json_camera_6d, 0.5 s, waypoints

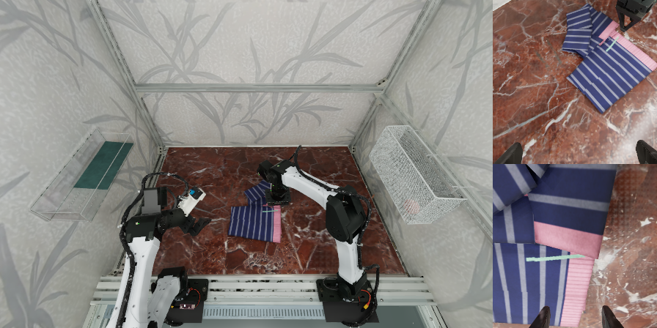R 133 182 887, 6 64 77, 100 -6 -3, 40. L -167 173 731, 54 3 84, 70 54 -47, 93. Camera 887, -1 -63 -77
{"right": {"position": [0.133, 0.182, 0.887], "rotation": [-0.031, -0.766, 0.643, 0.998, -0.064, -0.028], "gripper": 0.040}, "left": {"position": [-0.167, 0.173, 0.731], "rotation": [0.473, -0.838, -0.272, 0.698, 0.545, -0.465], "gripper": 0.093}}

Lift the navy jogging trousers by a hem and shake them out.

{"right": {"position": [0.153, 0.203, 0.905], "rotation": [0.113, -0.754, 0.647, 0.969, -0.059, -0.239], "gripper": 0.038}, "left": {"position": [-0.167, 0.173, 0.731], "rotation": [0.474, -0.838, -0.272, 0.697, 0.545, -0.466], "gripper": 0.093}}
